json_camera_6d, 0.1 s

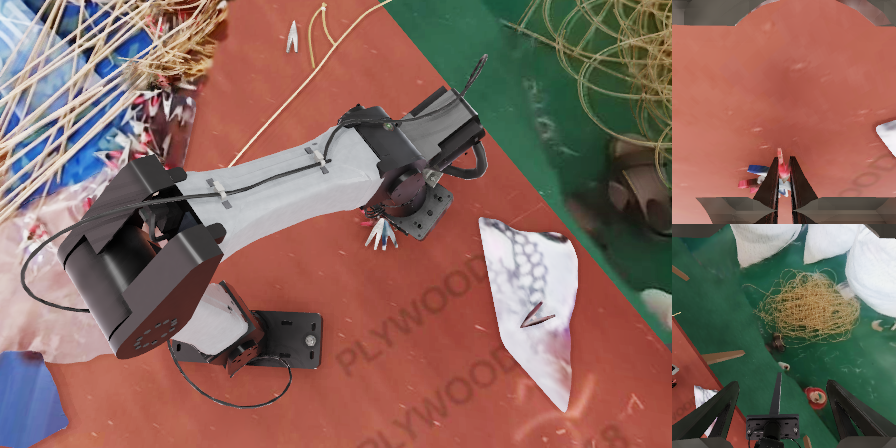R 475 -177 460, 23 -35 91, 97 2 -24, 92. L 94 -19 848, 22 19 96, 77 57 -29, 13. Camera 844, -23 -18 -96
{"right": {"position": [0.475, -0.177, 0.460], "rotation": [-0.069, -0.936, -0.345, 0.971, 0.017, -0.238], "gripper": 0.092}, "left": {"position": [0.094, -0.019, 0.848], "rotation": [0.602, -0.798, 0.020, 0.767, 0.572, -0.290], "gripper": 0.013}}

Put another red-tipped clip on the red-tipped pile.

{"right": {"position": [0.475, -0.177, 0.460], "rotation": [-0.068, -0.936, -0.346, 0.971, 0.017, -0.237], "gripper": 0.092}, "left": {"position": [0.092, -0.033, 0.805], "rotation": [0.592, -0.806, -0.023, 0.764, 0.569, -0.305], "gripper": 0.008}}
